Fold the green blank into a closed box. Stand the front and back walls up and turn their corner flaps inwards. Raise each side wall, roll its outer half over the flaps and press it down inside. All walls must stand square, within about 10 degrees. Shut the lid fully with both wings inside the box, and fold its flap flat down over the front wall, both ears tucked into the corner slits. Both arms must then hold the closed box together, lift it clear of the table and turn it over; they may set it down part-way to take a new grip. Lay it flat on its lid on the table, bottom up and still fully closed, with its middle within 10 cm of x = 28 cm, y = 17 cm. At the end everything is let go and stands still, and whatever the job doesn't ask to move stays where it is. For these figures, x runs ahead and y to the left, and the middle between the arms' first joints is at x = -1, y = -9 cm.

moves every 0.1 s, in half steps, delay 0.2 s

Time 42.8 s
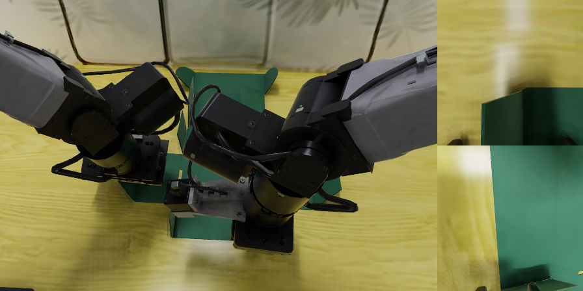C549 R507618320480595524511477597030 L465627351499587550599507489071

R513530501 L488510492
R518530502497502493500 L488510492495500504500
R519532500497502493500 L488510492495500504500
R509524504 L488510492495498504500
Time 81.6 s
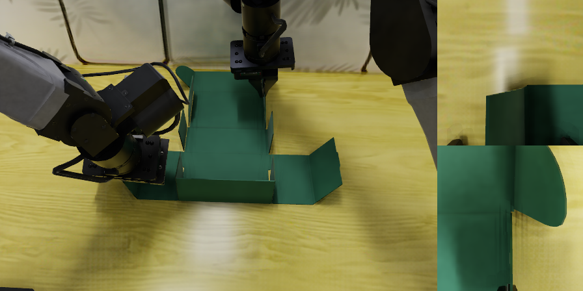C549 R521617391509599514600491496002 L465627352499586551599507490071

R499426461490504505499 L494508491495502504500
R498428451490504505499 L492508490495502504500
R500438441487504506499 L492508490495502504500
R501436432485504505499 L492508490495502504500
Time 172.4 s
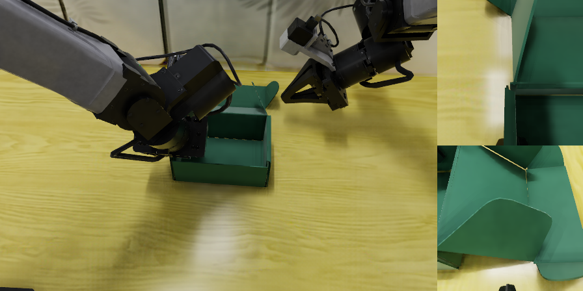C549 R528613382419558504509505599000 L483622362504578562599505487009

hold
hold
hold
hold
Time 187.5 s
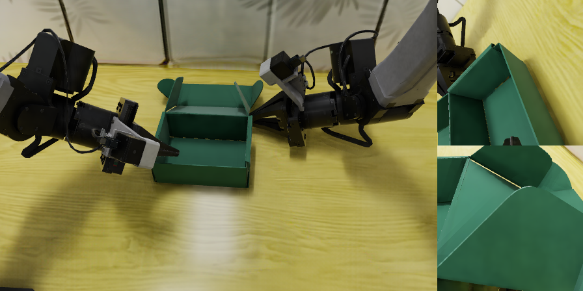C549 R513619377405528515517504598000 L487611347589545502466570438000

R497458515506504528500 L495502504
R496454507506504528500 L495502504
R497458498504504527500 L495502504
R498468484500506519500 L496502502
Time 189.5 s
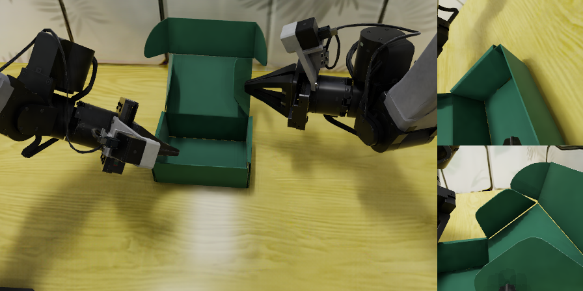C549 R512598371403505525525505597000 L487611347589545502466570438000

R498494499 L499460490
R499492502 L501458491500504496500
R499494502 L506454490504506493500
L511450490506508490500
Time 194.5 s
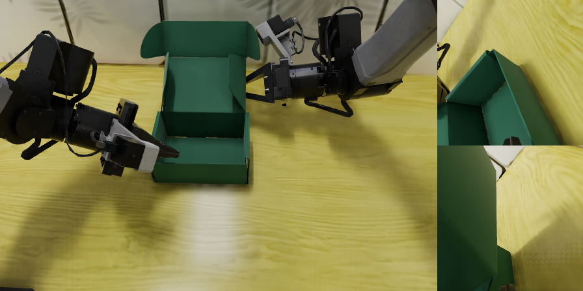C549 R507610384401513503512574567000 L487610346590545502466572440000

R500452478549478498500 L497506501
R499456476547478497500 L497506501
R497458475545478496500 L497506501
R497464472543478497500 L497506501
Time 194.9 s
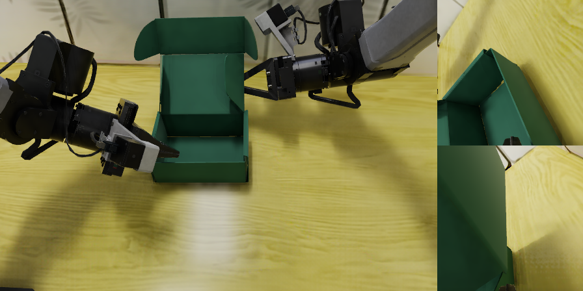C549 R507604381402517498508554584000 L487610346590544502466572439000

R495468471542480498500 L497506501
R497476479530484498500 L497506501
R496478481527486498500 L497506501
R497480482527486498500 L497506501
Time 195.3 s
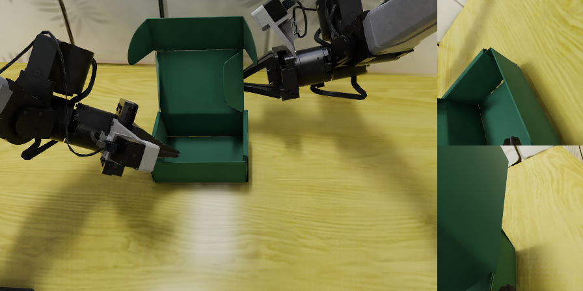C549 R506601377402520494502540592000 L487610346590545503466572439000

R496476483525488497500 L498506499
R496472483527488498500 L498504499
R496470483529488500500 L498504499
R498472484527488498500 L498504499
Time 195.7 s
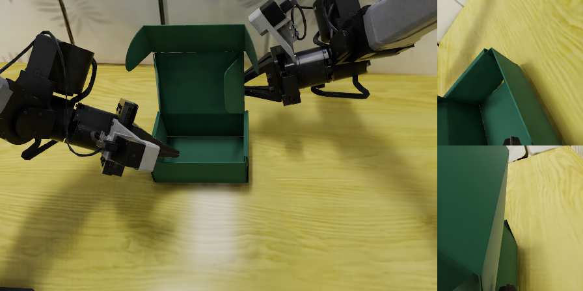C549 R506601375403523492499530595000 L487610346590545503466572439000

R498476489519490500500 L498504499
R498480492512492500500 L498504499
R499480497506494502500 L498504499
R498480499503496502500 L498504499
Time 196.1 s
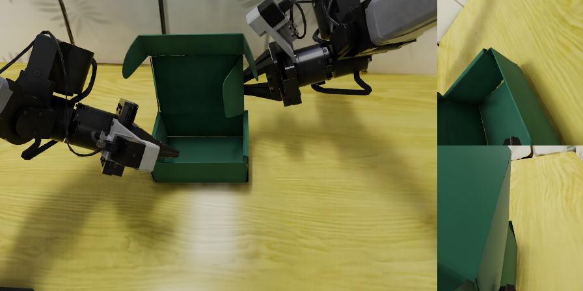C549 R506599373404526491496519598000 L487610346590545503466572439000

R497478501
R497478501
R498480499
R498484499
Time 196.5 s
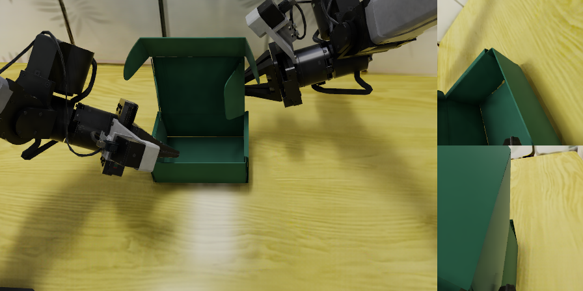C549 R506599373404526490495519598000 L487610346590545503466572439000

R499490497
R499496497
R499496497
hold
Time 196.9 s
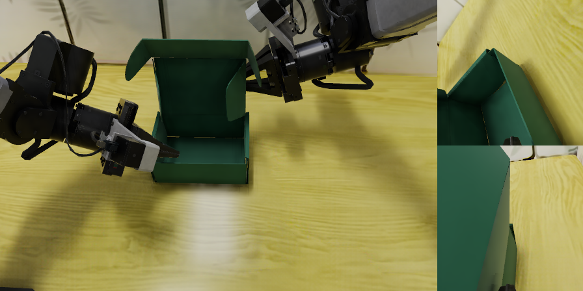C549 R506597373404526490494518598000 L487610346590545503466572439000

hold
hold
hold
hold
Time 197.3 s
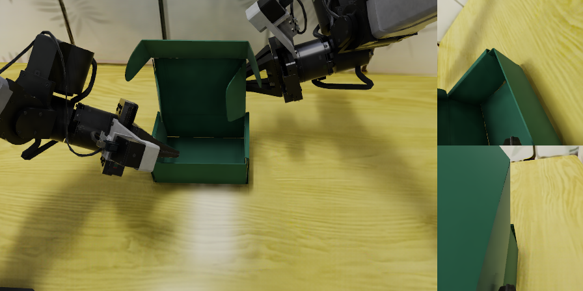C549 R505597373404525489494518598000 L487610346590545503466572439000

hold
hold
hold
L498498499
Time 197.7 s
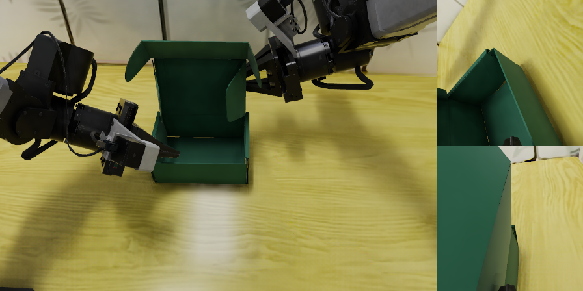C549 R505597373404525489494518598000 L487611346590545503466572439000

L499492497
L499484497
L498476499
L500468493
L501460487
L512450477500500493500
L524440466499500487500
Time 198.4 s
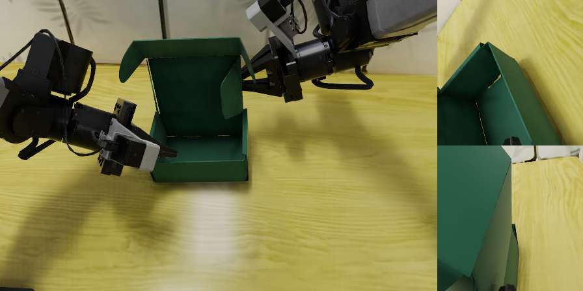C549 R505597373404525489494518598000 L486611347587549506465570437000

L536438466497492479500
L542436475496484473500
L546430491500476467500
L553416506504470460500
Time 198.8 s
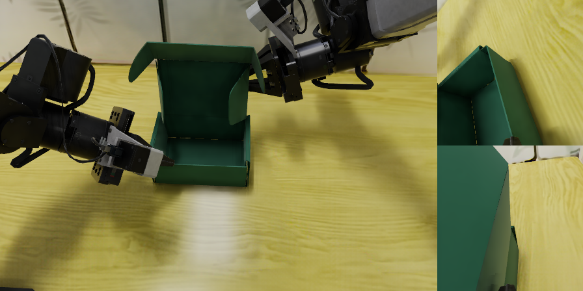C549 R505597373404525489494518598000 L486613340585553509470561427000

L558404513508468458500
L561396516510468454500
L557396518511466453500
L550402518510462452500
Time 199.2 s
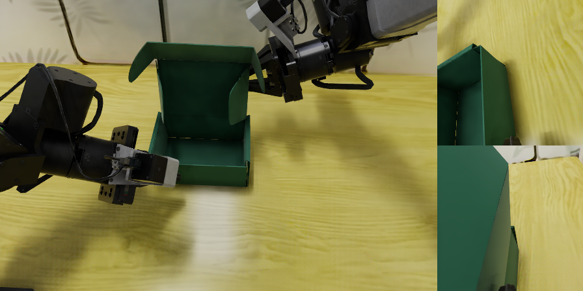C549 R505597373404525489494518598000 L489614339584551521485558420000

L547404519508462450500
L547408519506460449500
R497500491509494494500 L549412517505460451500
R492498483518486490500 L547414516504460450500
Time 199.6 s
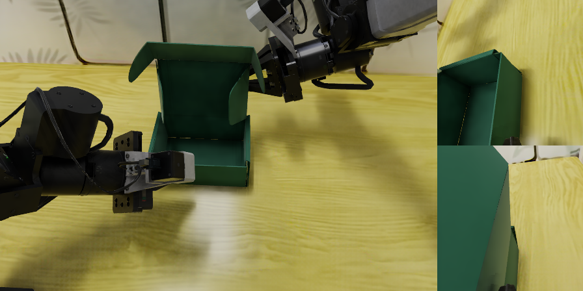C549 R505597372404525489493518598000 L492613339580545540509556418000

R487498475526482486500 L545412515505458448500
R488504471529480481500 L543412514503458447500
R494514465521486478500 L539424506501456446500
R501522465513494475500 L532432502498454444500
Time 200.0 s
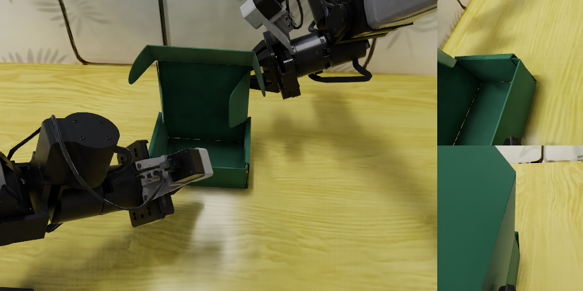C549 R502594369406530484485508599000 L494613338572541556530553421000

R506526466509500475500 L531440496496452443500
R508530465505504474500 L531440496496450440500
R509540463500506474500 L534442496495448437500
R508544465498506473500 L538442496495450437500
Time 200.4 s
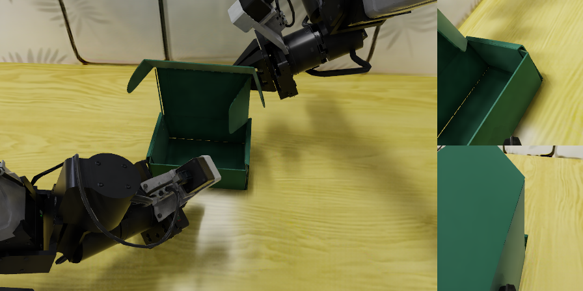C549 R501593365409538484484502599000 L492617336559538571552549430000

R509542475496506476500 L540438500497464441500
R509542479497508479500 L536446504496472447500
R510542480496510481500 L533460504495478456500
R511542479495510482500 L539466499495484459500
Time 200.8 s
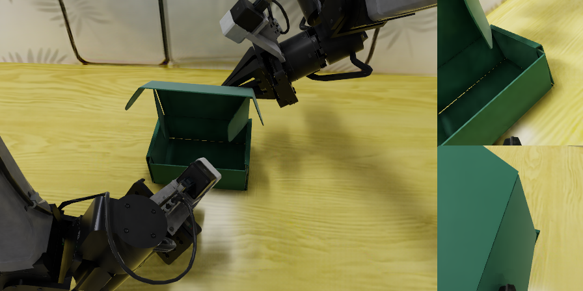C549 R501594362411544485484501599000 L491617336549531582570542442000

R508536488497508486500 L544466495497492465500
R506532494499508487500 L539472494494494468500
R506532494501508487500 L542474494494494468500
R506534490501508487500 L543480492493494470500
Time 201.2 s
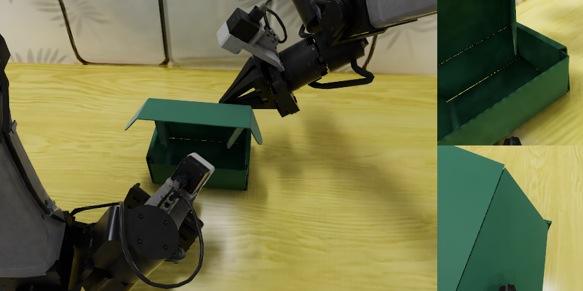C549 R501597359413548486487505599000 L490617337542528586578536450000

R506532490501506487500 L541482491494494472500
R506530494502506489500 L540478493495498475500
R506526499501506491500 L540474493498502477500
R507526500501506491500 L541472491499506480500
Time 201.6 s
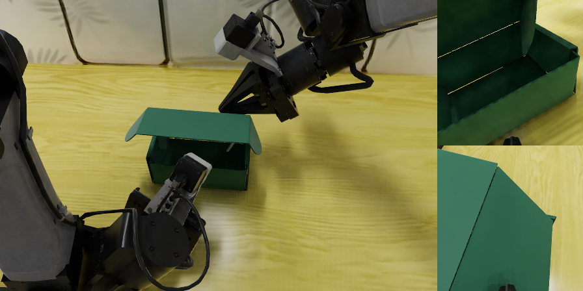C549 R501598357415551487488505599000 L489619337538528588583531455000

R507524500502504494500 L544472490499508480500
R507522500502504494500 L547468490497508479500
R506522499502504494500 L547468490497508479500
R504518500502504494500 L541470491499508480500
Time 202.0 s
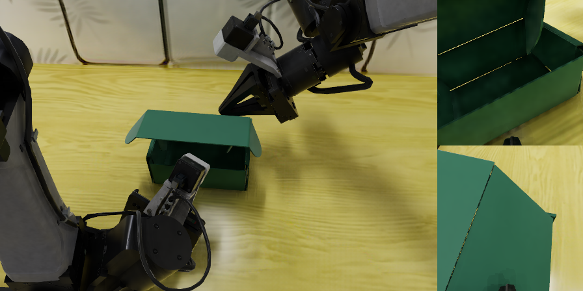C549 R501599357415552488489505599000 L490619337537528589584531455000

R503510502 L529476492498506484500
R502504501 L520480494499506487500
L518484495498506489500
L515486495498504492500
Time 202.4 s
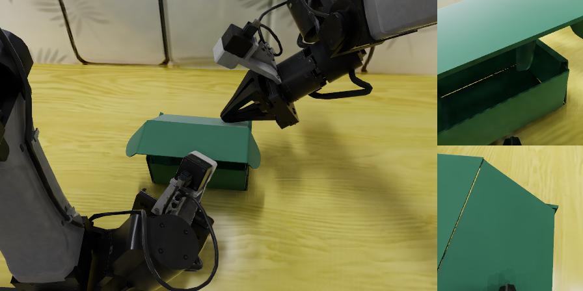C549 R502601357417554489491505599000 L493617336540526588584527454000

L511490498
L506496499
hold
hold
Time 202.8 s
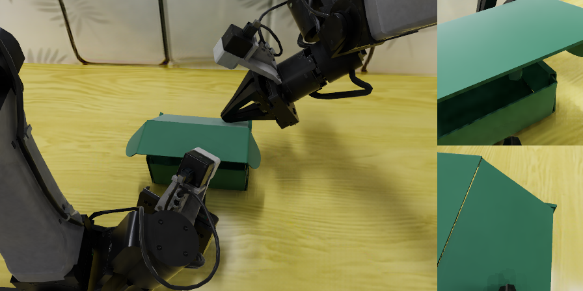C549 R502601357417554490491504599000 L495616336542525587585523452000

hold
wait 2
R503506488499510497500 L497498501
R505514474500520493500 L497496501
R503518476500520488500 L497494498
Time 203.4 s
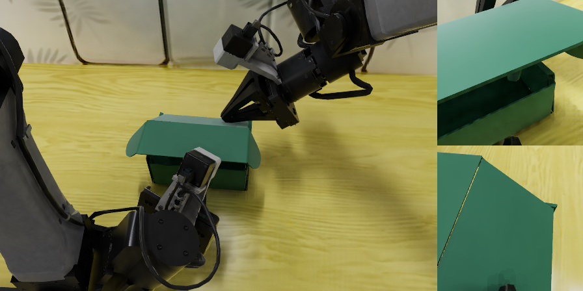C549 R502601357417554490492505600000 L495616336542525587585523452000

R497514493503518488500 L495496497
R496518507501514487500 L494502494
R500526504500514486500 L491508492500498507500
R501528503501512487500 L489514491500498507500
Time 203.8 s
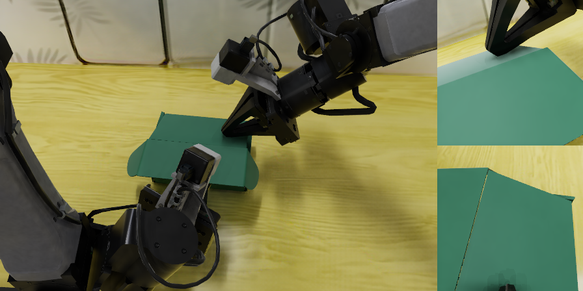C549 R502603351419559496499505600000 L496613335544524587585521451000

R501528503500512488500 L487514491500496507500
R500520507503508492500 L486512496502496508500
R501516510503508495500 L482512498502494508500
R502518508503508495500 L481512500503492509500
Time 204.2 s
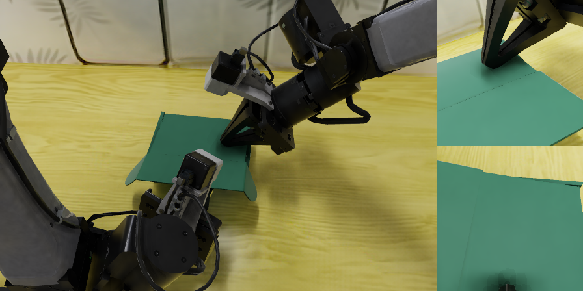C549 R502607350423563498503506600000 L497614333546524585584520449000

R502518508502508494500 L480512501503492509500
R500518507502508494500 L480512501503492509500
R501516510502508494500 L480512501503492509500
R502518508502506494500 L481510504503492509500
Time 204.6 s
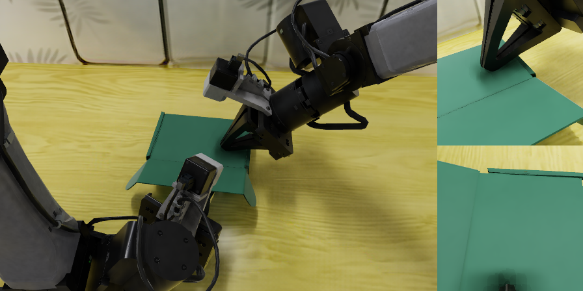C549 R502609350424565501506506600000 L497614332546525585584520449000

R502516508502506497500 L481510504503492509500
R502514508502504497500 L481510507503492509500
R502514508500504496500 L481508507505492508500
R502512508 L483508508505492508500
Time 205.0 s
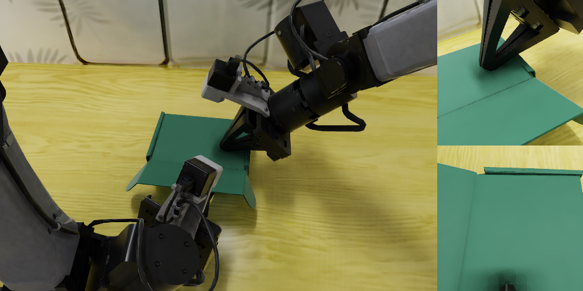C549 R502609350424565502507505600000 L497615331546525585584520449000

R502512508 L484508506505494508500
R502512508 L488508504503496507500
R502512508 L492508502501498506500
R503512507 L494508501
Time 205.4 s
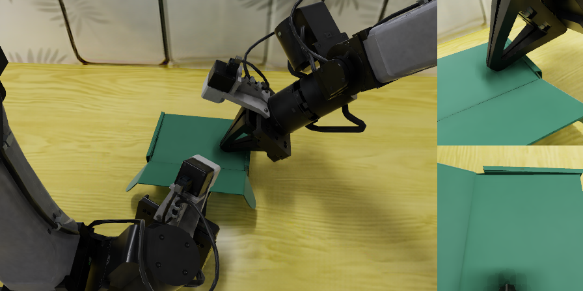C549 R502609350424565502508505600000 L495615332543524587585522452000

R501512506 L496508500
R501510506 L497506501
R501510503 L497506501
R501510503 L497506501
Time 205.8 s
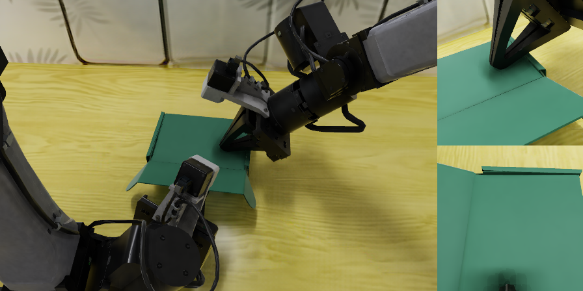C549 R501609351424565503508505600000 L495615332543524587585523452000

R502510501 L498506499
R503510499 L498504499
R503510499
R503510499
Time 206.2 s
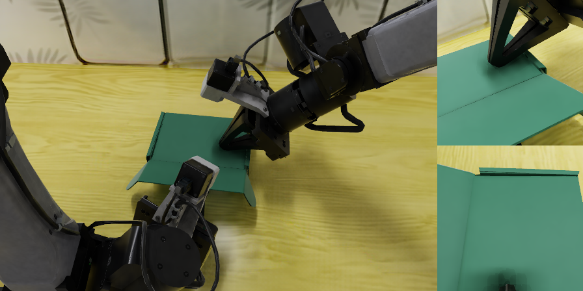C549 R501609351424565503508504600000 L495615332542524587585523452000

R503510499
R504510498
R504510498
R504510498 L497504491
R504510498 L497506482
R503492499 L491506466
R503476499 L482504458
R506472494488514497514 L469492466489494498514
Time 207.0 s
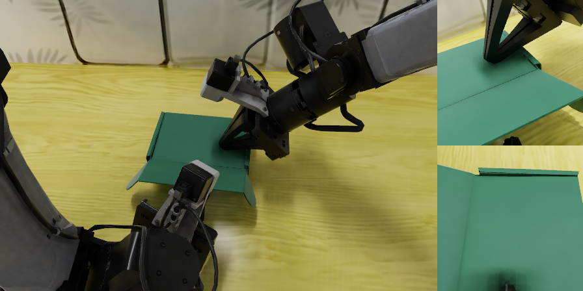C549 R501609351424565504508504600000 L495616329544525586584523450000

R511472490479526499507 L461478480475490494506
R514468483472536503506 L456464491465486487500
R516464475468540506500 L455472488459488490500
R517460470467542507506 L457488482456492495505
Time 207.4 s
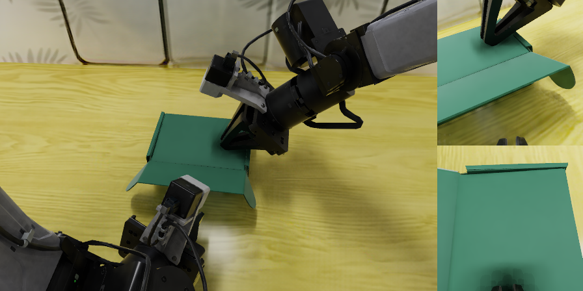C549 R502609353428569507519510598006 L491613324544530585586515451003

R516460472466544509500 L460490477453496496505
R515462474466544509506 L462484485451496495509
R516466472466544509500 L463476495449496494507
R516466472466546509506 L463472505448496493510
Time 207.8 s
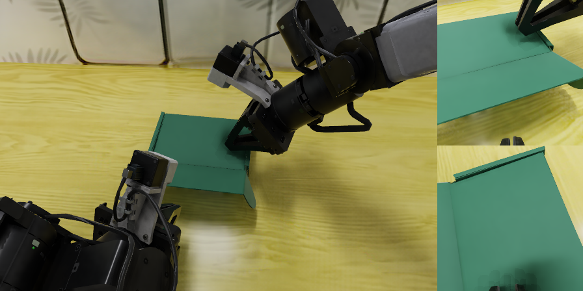C549 R505607351430570514543526587015 L483611322543547577588498453009

R517466470466546509500 L464472508448496493507
R516466472466546509506 L465472503448500493509
R517466473466546509505 L468470498448504493506
R519474470466546509508 L469468497449504491509
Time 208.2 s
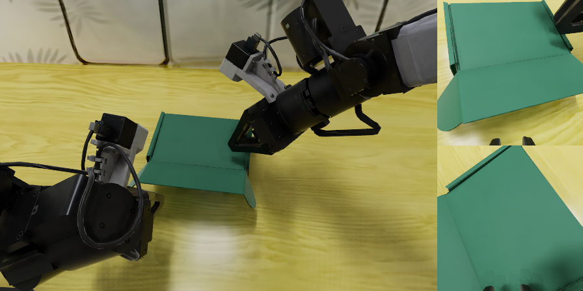C549 R507605349433571519561538569023 L476607326541562567590481461021

R521480464467546507506 L471464493450506489507
R522484462467546507508 L478472498450510489510
R522484462467546507506 L486478503453512489507
R523484465467546507508 L495482504455514485510
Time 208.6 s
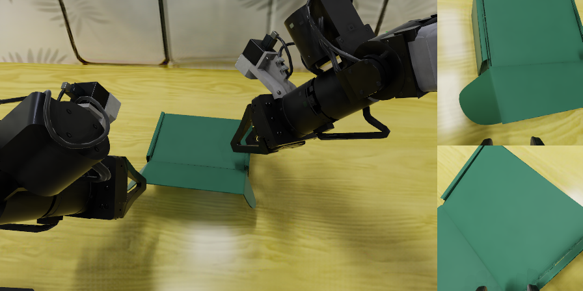C549 R510604346436574523573547550032 L470605328541573555591470473032

R524486463467546507506 L503480502457518482508
R524488463467546507508 L508476505459518478511
R525488461467546507506 L511474509459518478507
R523488465469544508508 L518476509465518477506
